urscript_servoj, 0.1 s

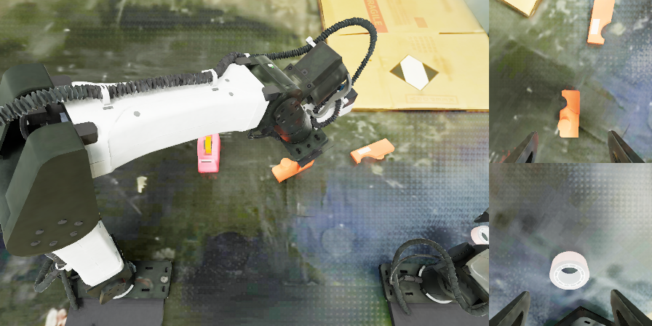R joints -57 71 38 -58 1 -6, 90 -451 49, -2 1 -100, -78 -63 1, 78. L joints -54 105 83 -40 3 6, 256 -59 128, 24 -40 -88, -87 -49 -1, 68. Camera -30 61 595, 45 1 -89, 1 -100 0
servoj([-0.9928, 1.2323, 0.6576, -1.0125, 0.0113, -0.0961]) # right
rq_move(44) # right
servoj([-0.9460, 1.8292, 1.4418, -0.6972, 0.0462, 0.1012]) # left
rq_move(71) # left

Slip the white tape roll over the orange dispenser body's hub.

servoj([-0.9941, 1.2522, 0.6220, -0.9189, 0.0039, -0.1045]) # right
rq_move(43) # right
rq_move(67) # left
